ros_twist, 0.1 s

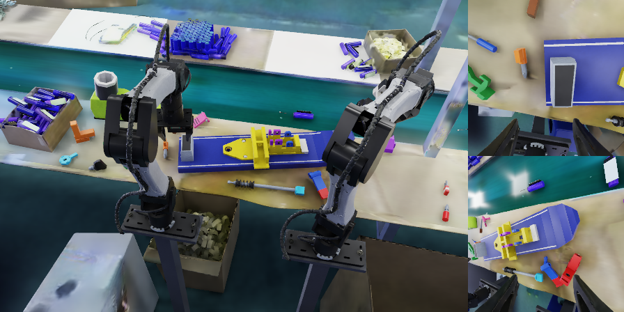R 281 -268 189, 41 43 -81, -2 -88 -48, 64. L 218 232 114, 9 4 -100, 21 -98 -2, 63. Camera -579 -89 970, 66 12 -74, 19 -98 0

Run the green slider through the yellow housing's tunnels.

right_twist: {linear: {x: 0.000, y: 0.000, z: 0.000}, angular: {x: 0.00, y: 0.00, z: 0.00}}
right_gripper: {position: 0.064}
left_twist: {linear: {x: -0.075, y: 0.209, z: -0.021}, angular: {x: 0.01, y: -0.06, z: 1.12}}
left_gripper: {position: 0.063}
